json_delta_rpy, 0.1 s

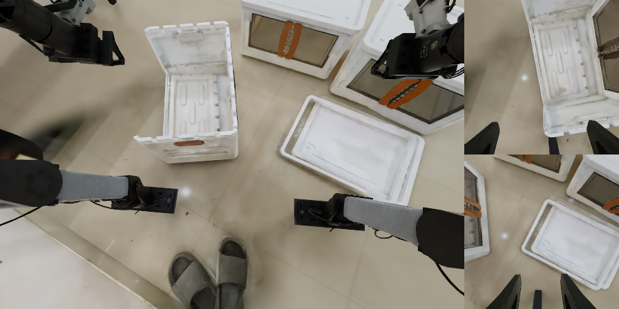R 301 -309 494, 47 3 -88, 5 -100 0, 42. L 308 339 480, 41 0 -91, -2 -100 -1, 92. Camera -18 -13 821, 30 5 -95, 8 -100 -3

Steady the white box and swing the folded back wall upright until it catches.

{"right": {"position": {"x": 6.7, "y": 12.1, "z": -5.7}, "rotation": {"roll": 0.0, "pitch": -0.1, "yaw": 0.2}, "grip": 0.45}, "left": {"position": {"x": 11.1, "y": -2.7, "z": -3.4}, "rotation": {"roll": 0.6, "pitch": -0.1, "yaw": 0.1}}}
